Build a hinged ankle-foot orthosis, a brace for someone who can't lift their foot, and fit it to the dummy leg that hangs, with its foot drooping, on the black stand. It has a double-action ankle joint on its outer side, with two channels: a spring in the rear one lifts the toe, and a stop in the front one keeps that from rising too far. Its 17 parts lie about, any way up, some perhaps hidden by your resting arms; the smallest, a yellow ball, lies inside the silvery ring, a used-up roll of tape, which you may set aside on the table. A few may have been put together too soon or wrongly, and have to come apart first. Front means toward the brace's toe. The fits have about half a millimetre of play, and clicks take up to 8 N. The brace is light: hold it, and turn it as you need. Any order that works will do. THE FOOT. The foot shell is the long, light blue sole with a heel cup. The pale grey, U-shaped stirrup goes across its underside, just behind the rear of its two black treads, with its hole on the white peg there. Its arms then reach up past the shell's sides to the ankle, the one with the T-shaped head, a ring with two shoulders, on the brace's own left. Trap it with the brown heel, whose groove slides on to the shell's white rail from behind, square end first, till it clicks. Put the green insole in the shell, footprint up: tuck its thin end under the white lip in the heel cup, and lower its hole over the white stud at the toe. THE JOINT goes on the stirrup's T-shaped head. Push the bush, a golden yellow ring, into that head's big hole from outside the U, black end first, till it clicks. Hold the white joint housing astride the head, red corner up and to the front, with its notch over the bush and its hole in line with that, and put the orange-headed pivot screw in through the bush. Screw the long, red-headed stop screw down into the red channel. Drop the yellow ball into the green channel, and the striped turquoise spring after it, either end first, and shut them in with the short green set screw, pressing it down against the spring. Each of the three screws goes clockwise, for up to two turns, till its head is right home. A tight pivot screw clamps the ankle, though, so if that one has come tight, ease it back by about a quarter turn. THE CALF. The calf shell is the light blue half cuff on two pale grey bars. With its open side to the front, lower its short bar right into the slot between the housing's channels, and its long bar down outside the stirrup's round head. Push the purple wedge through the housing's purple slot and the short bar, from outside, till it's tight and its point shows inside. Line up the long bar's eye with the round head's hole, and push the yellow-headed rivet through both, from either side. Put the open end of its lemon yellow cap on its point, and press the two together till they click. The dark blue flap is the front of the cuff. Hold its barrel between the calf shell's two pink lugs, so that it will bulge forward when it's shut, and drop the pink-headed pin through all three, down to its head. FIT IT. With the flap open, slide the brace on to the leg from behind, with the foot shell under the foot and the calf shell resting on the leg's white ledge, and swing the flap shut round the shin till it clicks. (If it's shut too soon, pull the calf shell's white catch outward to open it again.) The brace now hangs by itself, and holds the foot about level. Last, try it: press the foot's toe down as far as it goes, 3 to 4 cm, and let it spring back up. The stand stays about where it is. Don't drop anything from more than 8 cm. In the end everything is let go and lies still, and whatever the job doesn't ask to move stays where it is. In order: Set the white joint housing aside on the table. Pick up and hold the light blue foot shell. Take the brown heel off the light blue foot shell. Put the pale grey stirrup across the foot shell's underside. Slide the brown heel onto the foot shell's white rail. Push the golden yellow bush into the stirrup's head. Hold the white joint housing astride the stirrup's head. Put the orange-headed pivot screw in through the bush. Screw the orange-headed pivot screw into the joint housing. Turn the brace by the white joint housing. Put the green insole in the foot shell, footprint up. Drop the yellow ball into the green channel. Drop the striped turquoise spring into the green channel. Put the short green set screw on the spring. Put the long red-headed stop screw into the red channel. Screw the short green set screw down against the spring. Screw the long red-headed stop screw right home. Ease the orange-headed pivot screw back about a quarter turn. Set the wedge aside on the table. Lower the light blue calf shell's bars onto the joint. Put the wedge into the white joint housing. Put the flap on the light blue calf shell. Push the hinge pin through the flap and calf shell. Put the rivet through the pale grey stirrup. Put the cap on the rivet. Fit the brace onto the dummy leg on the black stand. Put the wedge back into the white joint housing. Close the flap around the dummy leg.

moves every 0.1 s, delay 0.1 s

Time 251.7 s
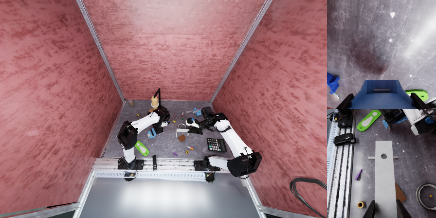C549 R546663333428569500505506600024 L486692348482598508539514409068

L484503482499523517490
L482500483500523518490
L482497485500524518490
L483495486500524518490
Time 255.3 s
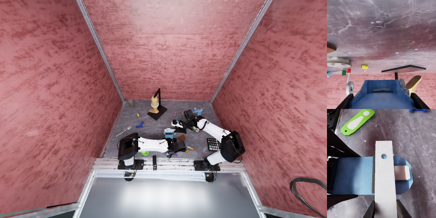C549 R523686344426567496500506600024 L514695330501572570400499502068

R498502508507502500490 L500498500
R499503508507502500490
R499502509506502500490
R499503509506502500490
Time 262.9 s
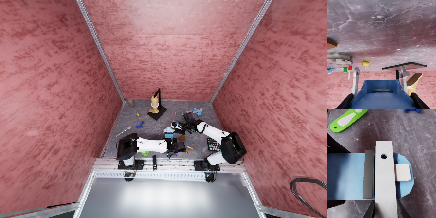C549 R522691346425566503503498600024 L514694330501570571400499502068

R500508497
R504507498499500499490
R502509497
R501511496499499498490
R500511496
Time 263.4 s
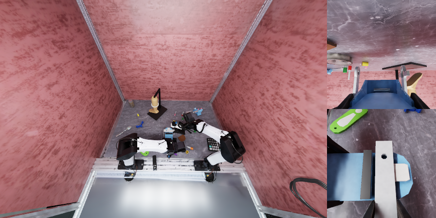C549 R521691346424565503503498600024 L514694330501570571400499502068

R501511495498499498490
R502511496
R502511496
R502511495498499498490
R501511495498499498490
R502511495498499498490
R503510495
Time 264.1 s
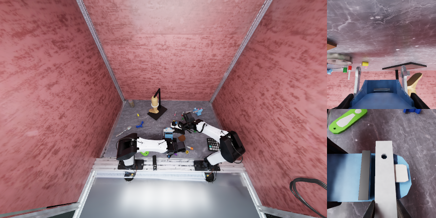C549 R521691346424565503502498600024 L513695330501571571400499503068

R503509495498499498490
R503508496498500498490 L501499502
R503507496498500498490 L501498502
R503506497498500498490 L501498503
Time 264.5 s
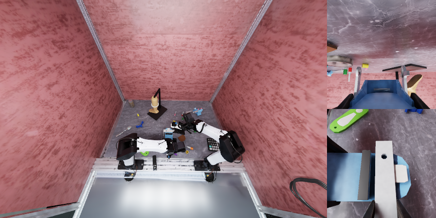C549 R521692346424565502501498600024 L513695329501572569400499503068

R503505497498501498490 L501497503
R503505497498501498490 L501497503
R503505497498501498490 L501497503
R503505498498501498490 L501497503
R503505498498501498490 L501497503
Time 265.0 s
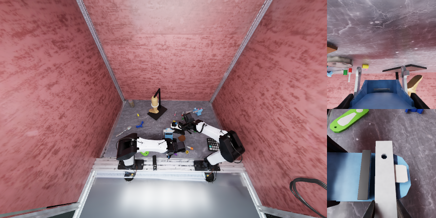C549 R521692346424565502501498600024 L513695329501572569400499503068

R503504498498501498490 L501497503
R503504498498501498490 L501497503
R503504498498501498490 L501497503
R503504498498501498490 L501497503
R503504498498501498490 L501497503
R502504498 L501497503
R502504498 L501497502
R502503499 L501497502
R502503499 L501497502
R501502499 L500497503
R501502499 L500497503
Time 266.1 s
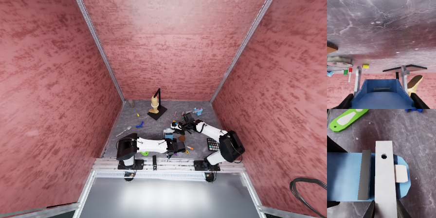C549 R521693346424565502502499600024 L514695329502572569400499503068

R501502499 L500497502
L500497502
L500497502
L499498502
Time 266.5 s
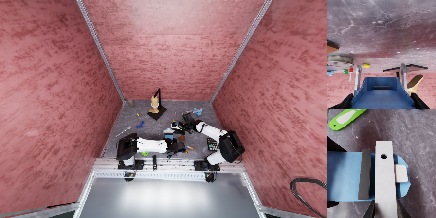C549 R522693346425566502502499600024 L514695329502572570400500503068

L499498502
L499498502
R500498497498500500490 L499498502
R501497494496500500490 L499498502
R501497494496500500490 L499499501
R501497494496500500490 L499498501
R500497495 L499498501
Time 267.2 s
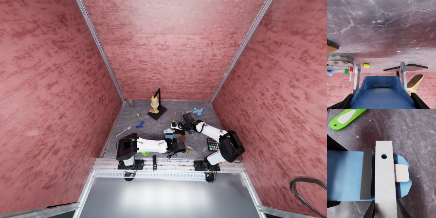C549 R522694345425566501503501600024 L514695329502572570400499504068

R500496496 L499499501
R500496497
R499496497
R499495498
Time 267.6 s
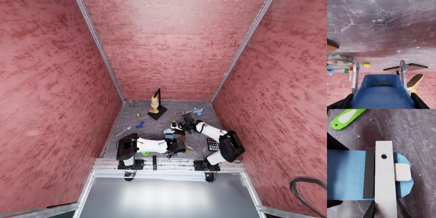C549 R522694344426567501503503600024 L514694330502570571400500503068

R498494499
R498494499 L498502500
R498494499 L498502499
R498494499 L498502499
R500496500496500501490 L498502500
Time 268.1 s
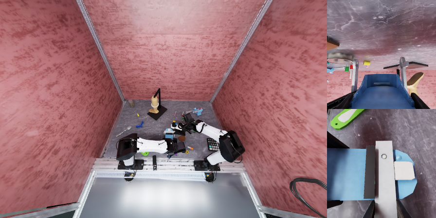C549 R523694344426567500504503600024 L514694330503570571400500504068

R501498502492500501490 L498502499
R499501500492499501490 L498502499
R496503499495499501490 L497503499
R499503499 L498503499
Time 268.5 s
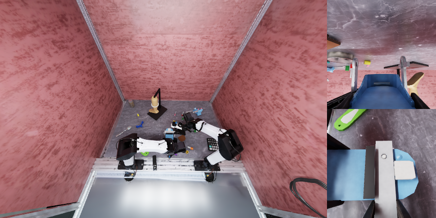C549 R523694344426567496504510599024 L515694330503570572400501503068

R502503501 L498503499
R500505500 L498503499
R498506499 L498502499
R498506499 L498503499
R499506499 L498502499
R499506499 L499502499
R499506499 L499502499
R499506499 L499502499
R499506499 L499502499
R499505499 L499502499
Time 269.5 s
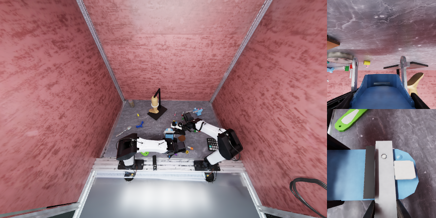C549 R523695344426567496504510599024 L514694330503570571400501503068

R500504499
R500503500
R500502500
R501502500
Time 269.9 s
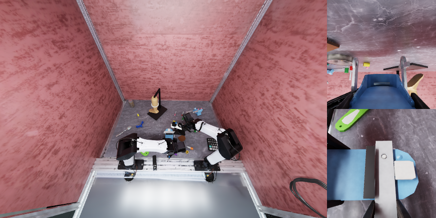C549 R522695344425566495503511599024 L514695329502571570400500503068

R501502500
R501502500
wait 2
R501502500
hold
R501501500
R500501500
R500501499500500500514
R500501500500500500508
R500501500500500500507
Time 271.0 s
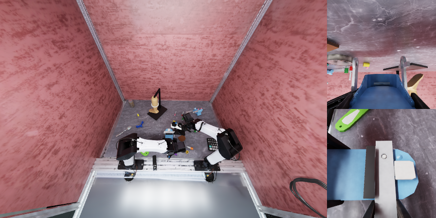C549 R523697343426567494503513599034 L514694330501571571400499503068

R497494504
R497492504502499502500 L502500499
R497492504502499502500 L502500499
R497492504502499502500 L502500499
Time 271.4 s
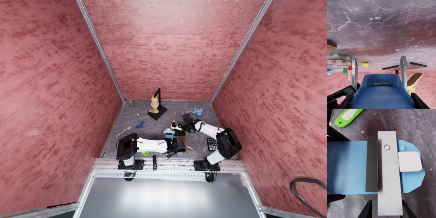C549 R523697343427568494503512599033 L513694330501571571400499503068

R497492503 L502500499
R497492503 L502500499
R504487505
R511482506502501502500 L502501499
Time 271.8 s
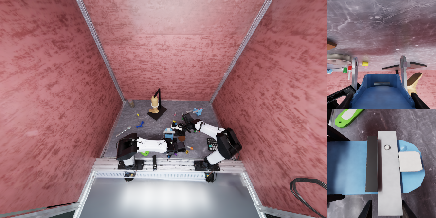C549 R523697343427568494503512599033 L514694330501570571400499503068

R516478505 L501502498
R519475503501500503500 L499503497
R513477502503499503500 L498503497
R505481503504499504500 L499503497
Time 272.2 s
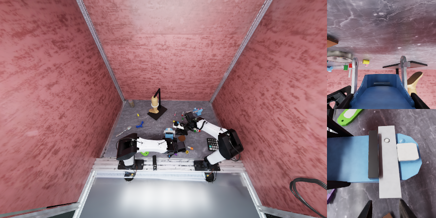C549 R529693343428569492504515599033 L514694330502569572400500502068

R500486504505499504500 L499503497
R498488508505500504500 L500503497
R498488510506501504500 L501503497
R497488511507501504500 L501503497
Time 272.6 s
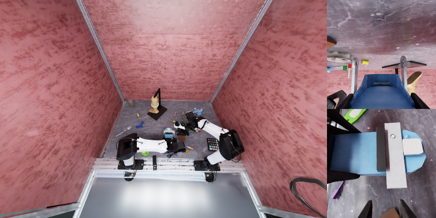C549 R530693341428569490503517598033 L514694330501569572400500502068

R497489511507501504500 L501502498
R497491509505501503500 L501503498
R498495507503500502500 L501503498
R499498504 L501502498
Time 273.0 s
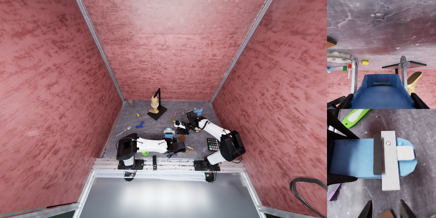C549 R529690344426567494503512599033 L514694330501570572400500502068

L501501498
R500502500 L500501499
R500503499
R500503499
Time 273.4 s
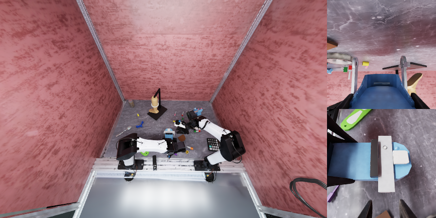C549 R529689344426567495503511599033 L514694330502571571400500503068

R500502499
R501502499
R501502499
R501502499
R500502499
R500502499
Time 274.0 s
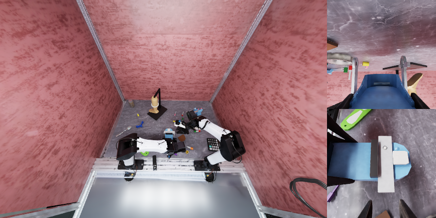C549 R529689344426567495502511599033 L514694330502571571400500503068

R500502499
hold
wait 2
R503507495498506495540
R506513490496512490540
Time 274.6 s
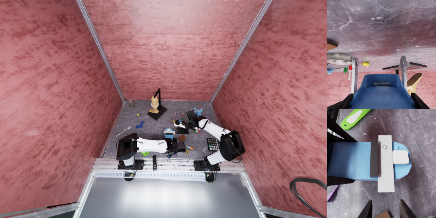C549 R529689344426567494503512599050 L514695330502571571400499503068

R511519487495518486537
R514521487496521483516
R516520492498524483508
R518520496499526484500
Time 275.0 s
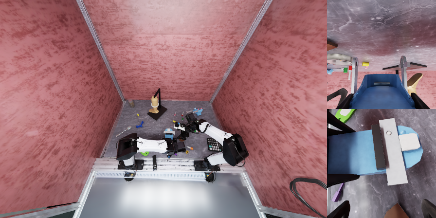C549 R531695339435576499519517597087 L514695330502571571400499503068

R520520498500528485500
R521518501502529486500
R521516503503529488500 L500489489
R520514505505528489500 L500479478
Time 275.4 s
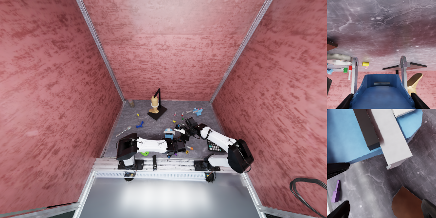C549 R536700335447584510543516589087 L514695330501571571400499503068

R517510507505523492500 L500476478
R515507508506521493500 L500465476501498498490
R515506508507521495500 L496460478501496497490
R515507506507521495500 L492456475502495499490
